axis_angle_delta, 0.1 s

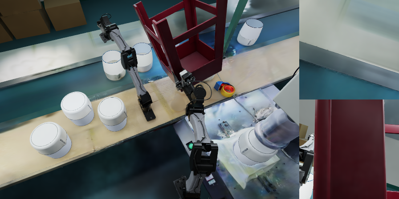R 147 213 1147, -14 94 32, 95 3 32, 47. L -104 894 976, -12 71 -70, 95 29 13, 50. Camera -232 -342 1816, 21 54 -82, 93 -38 -1

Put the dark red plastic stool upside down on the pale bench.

right position: 0.8 1.4 1.0; rotation: 0.92 -0.10 -0.39 11.3; gripper: 0.2
left position: 0.0 0.0 0.0; gripper: 5.0
